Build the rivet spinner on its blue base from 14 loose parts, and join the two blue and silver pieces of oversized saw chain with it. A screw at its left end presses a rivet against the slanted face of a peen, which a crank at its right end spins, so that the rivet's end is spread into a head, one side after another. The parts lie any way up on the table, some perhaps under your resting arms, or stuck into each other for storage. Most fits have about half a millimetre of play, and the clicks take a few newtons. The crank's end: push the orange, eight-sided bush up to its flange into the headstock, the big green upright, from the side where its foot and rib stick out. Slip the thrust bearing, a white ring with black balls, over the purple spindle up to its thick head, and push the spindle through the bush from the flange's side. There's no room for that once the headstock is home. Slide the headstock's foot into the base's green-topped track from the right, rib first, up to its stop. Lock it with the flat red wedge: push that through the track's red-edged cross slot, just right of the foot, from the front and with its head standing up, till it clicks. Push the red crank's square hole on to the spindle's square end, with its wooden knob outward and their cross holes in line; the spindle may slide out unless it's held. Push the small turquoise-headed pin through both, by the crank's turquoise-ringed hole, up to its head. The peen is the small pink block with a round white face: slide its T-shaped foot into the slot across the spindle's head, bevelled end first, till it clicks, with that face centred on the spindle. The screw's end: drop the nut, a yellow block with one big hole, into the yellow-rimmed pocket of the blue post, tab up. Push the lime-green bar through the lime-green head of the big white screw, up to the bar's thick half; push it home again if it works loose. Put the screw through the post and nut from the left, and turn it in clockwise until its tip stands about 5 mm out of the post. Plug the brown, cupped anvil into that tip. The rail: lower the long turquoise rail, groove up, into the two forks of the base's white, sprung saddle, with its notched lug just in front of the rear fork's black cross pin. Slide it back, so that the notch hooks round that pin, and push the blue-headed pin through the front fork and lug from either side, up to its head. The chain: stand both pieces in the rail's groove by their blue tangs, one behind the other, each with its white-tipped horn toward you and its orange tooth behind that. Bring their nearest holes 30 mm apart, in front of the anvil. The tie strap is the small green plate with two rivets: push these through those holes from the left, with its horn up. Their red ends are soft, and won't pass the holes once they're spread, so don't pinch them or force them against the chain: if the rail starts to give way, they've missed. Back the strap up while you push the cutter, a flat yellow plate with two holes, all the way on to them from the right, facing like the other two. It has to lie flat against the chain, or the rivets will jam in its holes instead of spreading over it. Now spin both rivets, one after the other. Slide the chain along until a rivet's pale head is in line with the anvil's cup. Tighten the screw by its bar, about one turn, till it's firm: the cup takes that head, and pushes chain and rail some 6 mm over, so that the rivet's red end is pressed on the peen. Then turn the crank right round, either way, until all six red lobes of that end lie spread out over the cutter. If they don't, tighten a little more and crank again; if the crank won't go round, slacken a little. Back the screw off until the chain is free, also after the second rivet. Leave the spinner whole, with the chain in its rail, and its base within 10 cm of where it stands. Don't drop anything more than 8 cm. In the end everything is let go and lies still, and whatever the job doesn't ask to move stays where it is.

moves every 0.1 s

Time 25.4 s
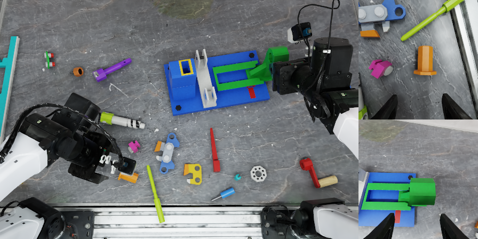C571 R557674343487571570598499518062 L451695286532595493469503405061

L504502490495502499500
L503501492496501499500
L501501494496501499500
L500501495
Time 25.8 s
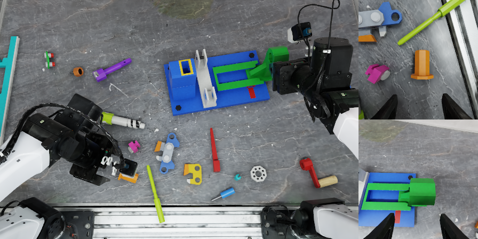C571 R557674343487571570598499518062 L452695284533594490467501405061

L499500496
L499500498
hold
hold
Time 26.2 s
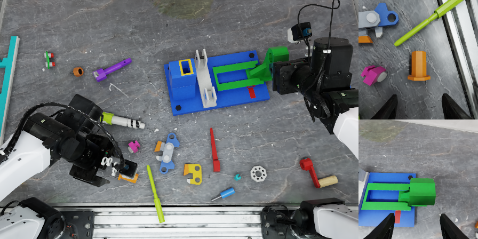C571 R557674343487571570598499518062 L452695283533594488467500406061

hold
L503507500
L505513500
L506516501501499499500
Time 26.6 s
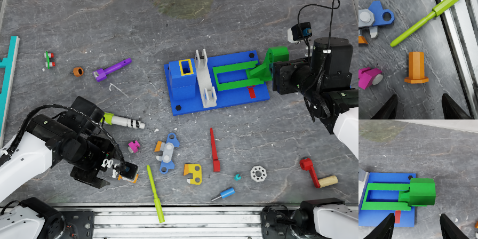C571 R557674343487571570598499518062 L452698282532594486466498406061

L507513503
L508509506503497498500
L508508506503498498500
L508508505502498499500
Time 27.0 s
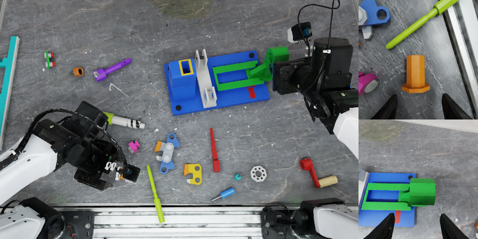C571 R557674343487570570598499518062 L453701282533594487466499406061

L507509504
L507507505
L506507505502498499500
L505506505502498499500
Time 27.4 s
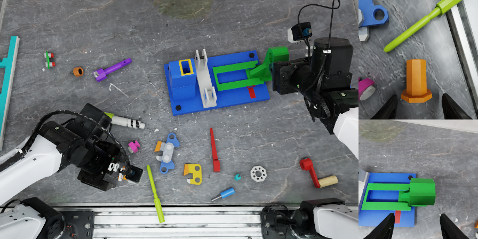C571 R557674343487570570598499518062 L455704281533594487466499406061

L504504504501498499495
L503502504501498499495
L503501504501498499491
L503501504501498500491
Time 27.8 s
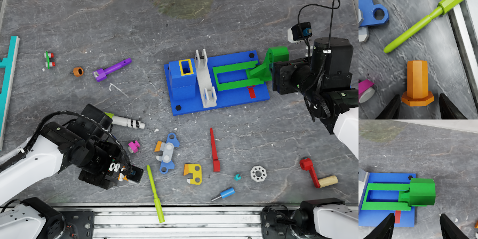C571 R557674343487570570598499518062 L455704282533593488466500406051

L503501503501498500491
L502501502501498500494
L501500502
hold
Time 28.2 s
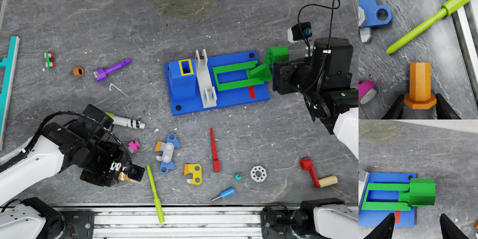C571 R557674343487570570598499518062 L456705282534593488468500405043

hold
hold
L500500501501501500495
L499500501501501500495
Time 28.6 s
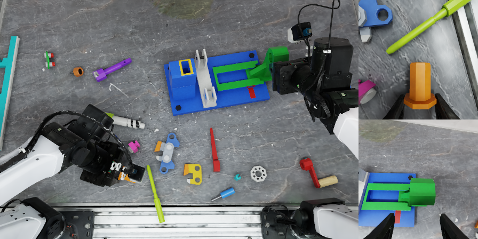C571 R557674343487570570598499518062 L456705282534593488468500405040

L499500501501501500493
L499500500500501500495
hold
hold
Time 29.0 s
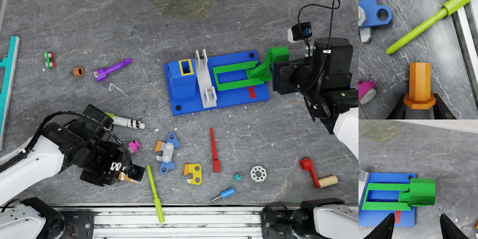C571 R557674343487570570598499518062 L456705282534593488468500405036

hold
hold
L500500501500500500495
L500500501500500500495
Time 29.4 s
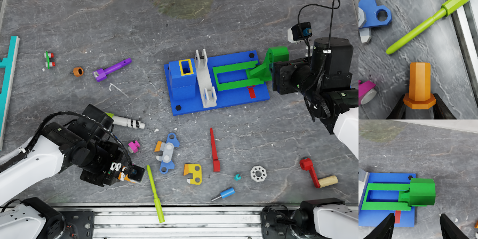C571 R557674343487570570598499518062 L456705282534593488467500406036

L501500500500500500495
L501500500500500500506
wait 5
R502494502499496504460 L501485501
R505487505498492509460 L502470502
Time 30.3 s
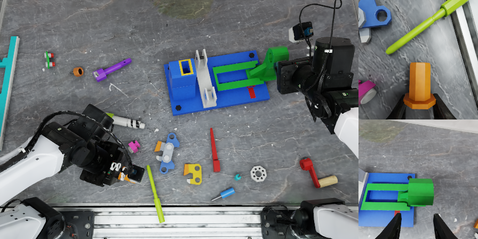C571 R559673343487570570598500518034 L456703282534593488467500406036

R504485505498490510460 L503465503
R499490504497487512478 L508461506505498499500
R493501500494484512490 L511464505506497500500
R493507498492483514500 L515462508508497500500
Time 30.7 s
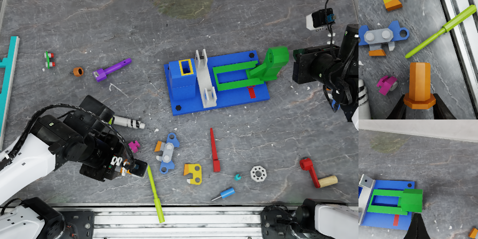C571 R563666346475567570596509525000 L460692285536593494467506406036

R492507497493486511500 L511471508507496500500
R491509497494486511500 L512471511508495500500
R491511497494485512500 L513470513509495500500
R494514499494485514500 L519463517512495499500
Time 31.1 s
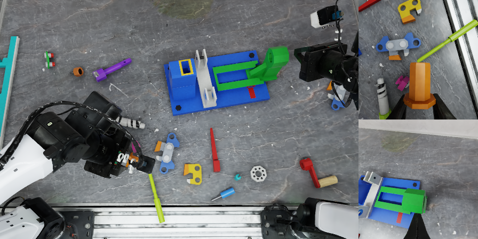C571 R564667347463566565592519534000 L464683288536593502468514406036

R495513498495488512500 L515470515510495498500
R493514498495487513500 L517474517511495498500
R493515499496485514500 L520475520512494498500
R495517501495485515500 L527471525515495497500
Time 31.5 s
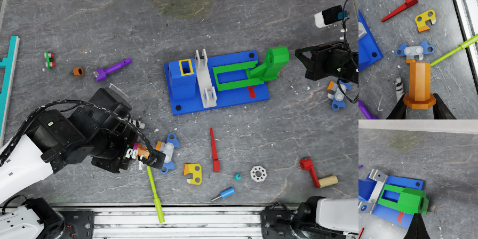C571 R566670349451563560587528541000 L470676291537592511470524408036

R498521500495484517500 L533472531519494495500
R496522499495482520500 L536477535523493495500
R494516497496484517500 L528482530519493495500
R493516496496484518500 L531483533521492494500
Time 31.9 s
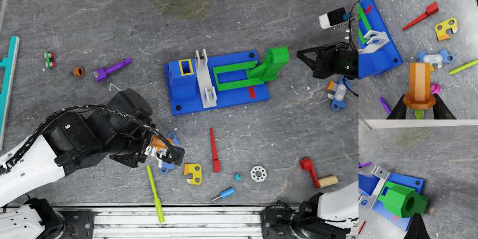C571 R569677351437558552578539549000 L479673297538589526472538412036

R493514495496483519500 L535482537523492492500
R493513496496485518500 L535483535522493492500
R495517494494485520500 L538483536523493491500
R494517491493484521500 L539482539524492491500
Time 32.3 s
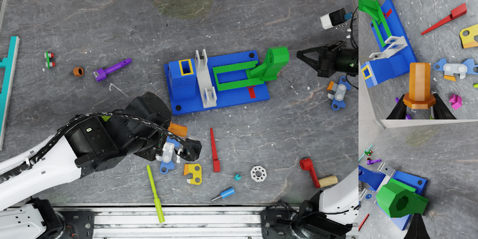C571 R571681354425551543566548558000 L488673304539582542475553419036

R494514492494486520500 L536483535522493491500
R495515490493486521500 L537482536523493490500
R494514487492486523500 L539479538525492489500
R494510489492488522500 L536479534523493490500
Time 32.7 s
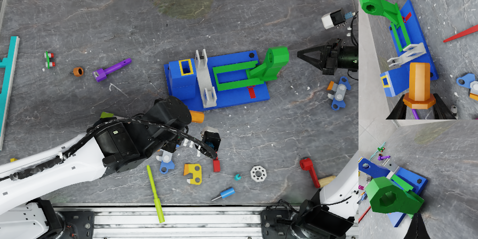C571 R574687357415543531551553567000 L497674312540572557480567429036

R491506485491493519500 L538479534524494490500
R488498482491497515500 L540475536526494489500
R488492486492499512500 L537473533524494489500
R491493491493500511500 L539471534525494489500
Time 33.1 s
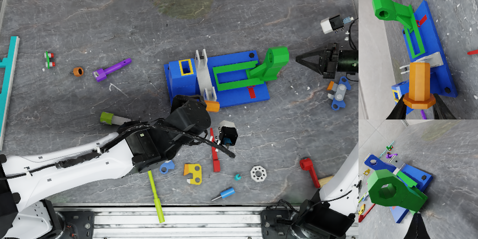C571 R574688355411538525544558569000 L507676319540561569483579441036

R492495493493501510500 L541468536527494488500
R492496494493502510500 L537468533525494488500
R493500494492502509500 L537469532525494488500
R495502494493501507500 L538468532527494488500
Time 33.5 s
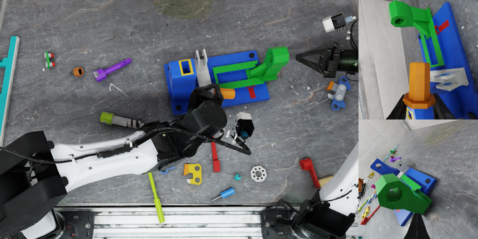C571 R573686355409533526541561567000 L517675327540545580487589456036

R496504494494500505500 L535467529524495488500
R498502495496500502500 L535469529525494488500
R499500498 L535467530526494488500
L533467527524494488500
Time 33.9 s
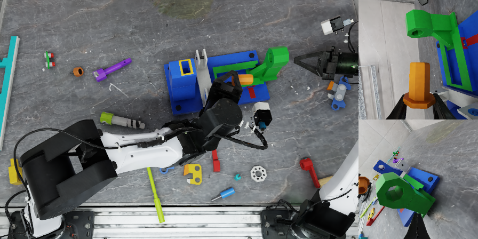C571 R572687353408531525539566564000 L528674336539527588491596475036

L531475525524494488500
L529481524525494488500
L522496520521495489500
L511508514514496491500
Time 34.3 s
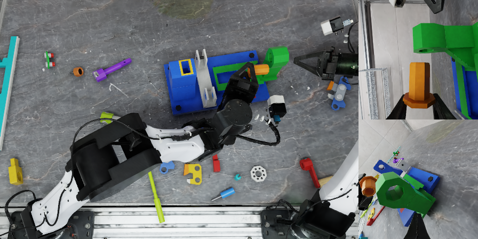C571 R572688353408531524539566564000 L538678342539510592495600492036

L502510510509496492500
L501500509507496490500
R500498500 L502491514507497489500
L501487517506497490500
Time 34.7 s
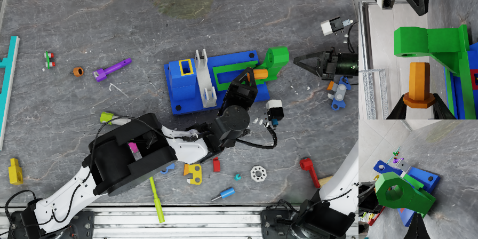C571 R572688353408531524539567563000 L540684344538506592496600495036

R500498500 L500487520505497492500
R501497501 L499488517504497493500
R501497501 L499490514503498494500
R501497500 L501492511503499495500
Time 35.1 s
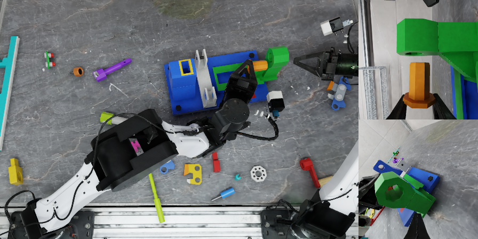C571 R572688353408531525539566564000 L539683348536503593499600497036

R500497500 L502493511502500495500
L501494513502499496500
L500495514502499496500
L500496514502499496500
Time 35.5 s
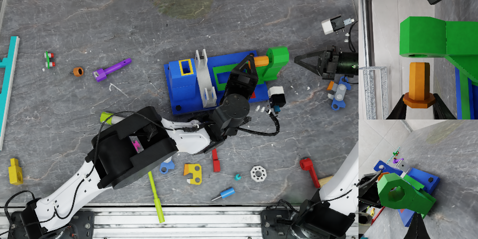C571 R572687353408531525540565565000 L540682351536502593501600498036

L500497510501499497500
L500498506
L501497504501500497500
L501496504502500497500
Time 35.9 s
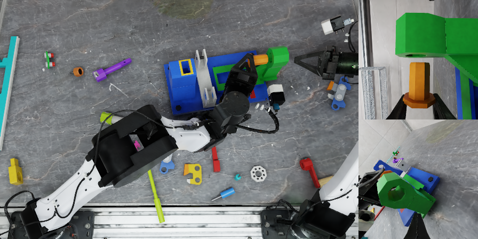C571 R572687353408531525540565565000 L540682352536503593500600497036

L501495503502500496500
L500495504502499496500
L499495503502499496500
L499495503502499497500
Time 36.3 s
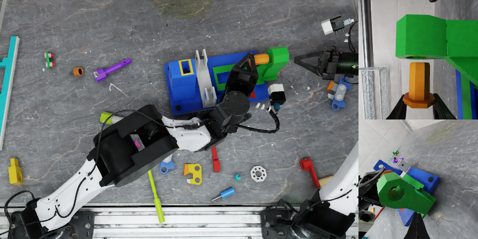C571 R572687353408531525540565565000 L540682353536502593501600498036

L498495502501499497500
L499496501
L499498500
hold
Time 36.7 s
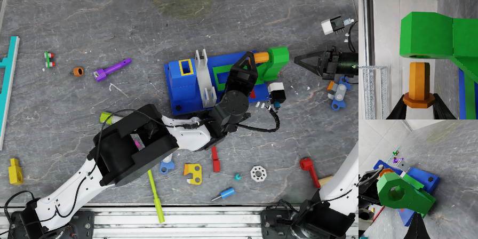C571 R572687353408531525540565565000 L540681353536500593503600499036

hold
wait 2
R494503502
R488505503
R486505504
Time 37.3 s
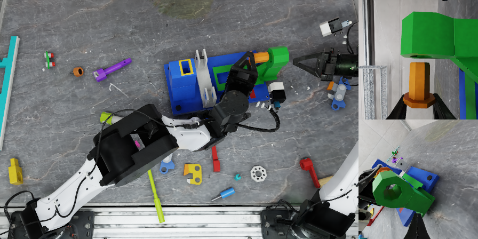C571 R571689353408532525540567563000 L540681353536500593503600499036

R484501505501500501500
R486496507
R488494506503500501500
R489493506503501501500
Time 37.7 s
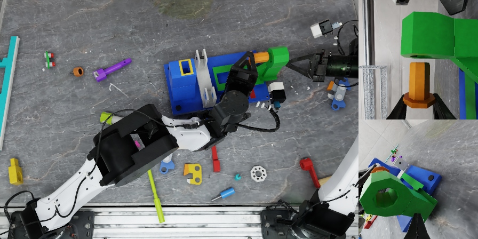C571 R567691353408533523540567562000 L540681353536500593504600499036

R489493506503501502500
R488492505503500502500
R491492506504500502500
R494491505504500502500
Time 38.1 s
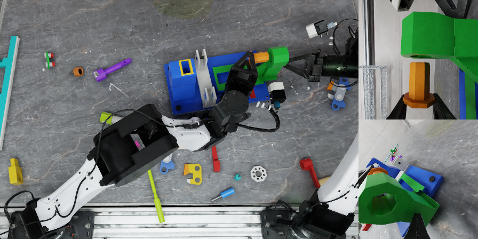C571 R565692353409533523540567562000 L540681353536500593504600499036

R496490504503501503500
R496490504503501503500
R496490504503501503500
R496489504503500503500
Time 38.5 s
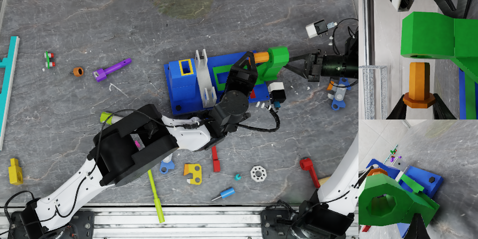C571 R564692354409533524540567562000 L540681353536500593504600499036

R497490503503500502500
R497493502
R499495502
R500498501
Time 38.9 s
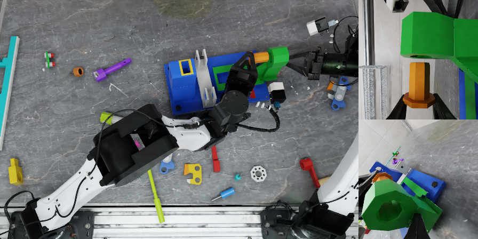C571 R564689354408531525539566564000 L540681353536500593503600499036

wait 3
L502499499
L505500496
L506500496
L504499498
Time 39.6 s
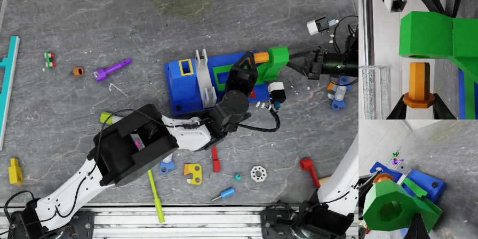C571 R564689354408531525539566564000 L540681353536500593503600498036

L504499497
L503501497
L503501498
L503501498
L503501498
L503501498
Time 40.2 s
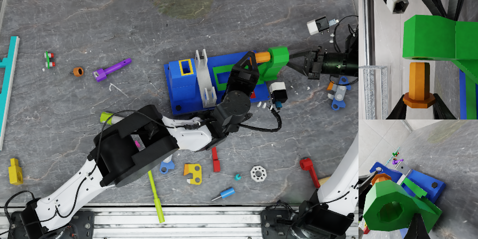C571 R564689355408531525539566564000 L541681353536500593504600499036

L502502499
L500504500
L499504501
L499503500
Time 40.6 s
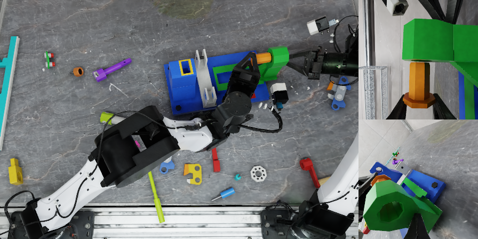C571 R564689355408531525539566564000 L541681352536500593503600499036

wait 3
L500501500
L500501500501499500500
hold
hold
L501497499
